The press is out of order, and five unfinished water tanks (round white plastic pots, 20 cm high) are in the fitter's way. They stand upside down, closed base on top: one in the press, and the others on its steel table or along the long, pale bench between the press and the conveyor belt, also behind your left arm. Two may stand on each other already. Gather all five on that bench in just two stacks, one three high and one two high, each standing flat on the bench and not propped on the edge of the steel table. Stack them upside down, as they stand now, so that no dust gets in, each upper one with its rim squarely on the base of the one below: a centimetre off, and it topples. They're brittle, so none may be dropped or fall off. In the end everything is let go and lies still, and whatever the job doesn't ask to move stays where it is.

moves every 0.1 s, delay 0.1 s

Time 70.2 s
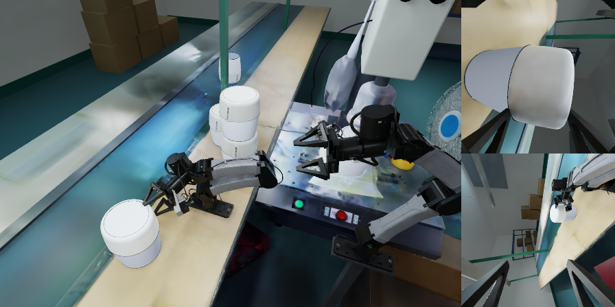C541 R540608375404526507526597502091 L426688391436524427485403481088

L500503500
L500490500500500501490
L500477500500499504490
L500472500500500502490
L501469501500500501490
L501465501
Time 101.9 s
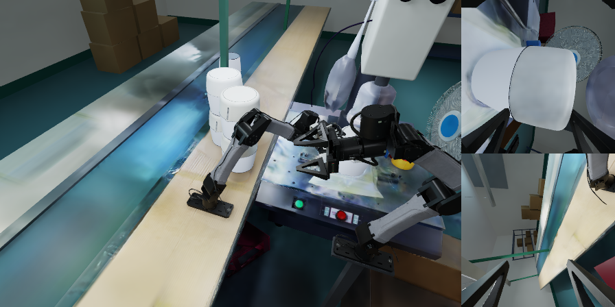C541 R540607375404526508526597502091 L624682483597525495525403500092

hold
hold
hold
hold
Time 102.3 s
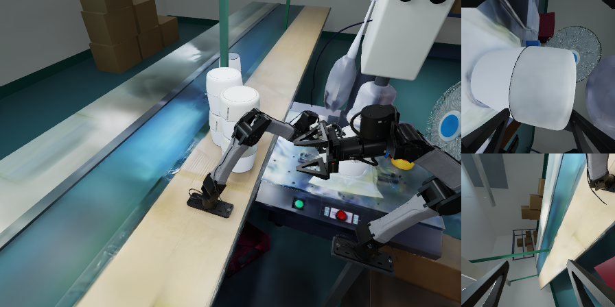C541 R540607375404526508526597502091 L624682483597525495525403500092

hold
hold
hold
L501500501500499501500
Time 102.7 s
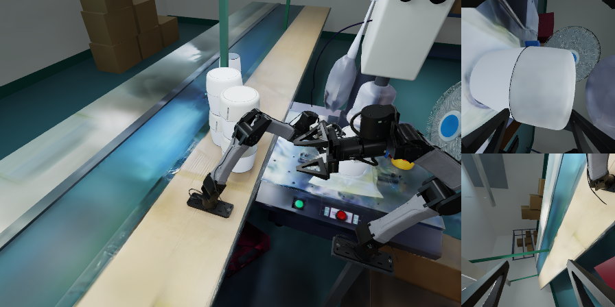C541 R540607375404526508526597502091 L624682483597524495524403499092

L501500501500498501500
hold
L502499501
L502500501
L502500500
L502500501
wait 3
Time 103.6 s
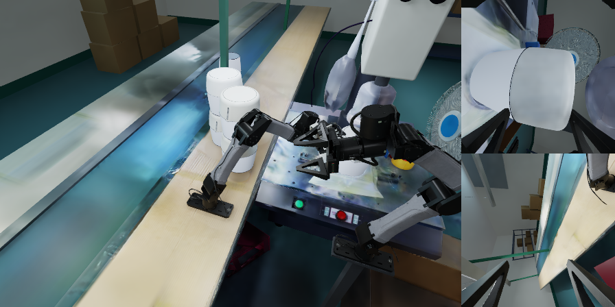C541 R540607375404526508526597502091 L624682483597524497524403499092

hold
hold
hold
hold
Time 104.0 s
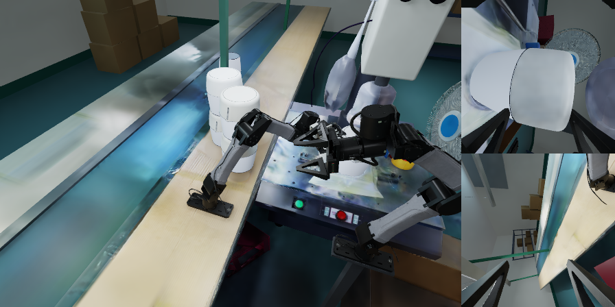C541 R540607375404526508526597502091 L625682483597525497525403499092

hold
hold
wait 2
L500500498500501500495
L500500498500501500495
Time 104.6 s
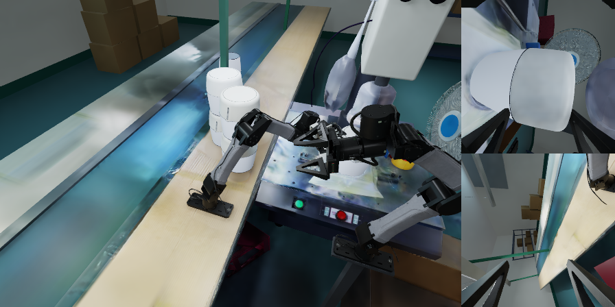C541 R540607375404526508526597502091 L625682483597525497525403499092

L500500499500501500493
L500500499500501500493
L501501498500501500491
L501501498500501499493
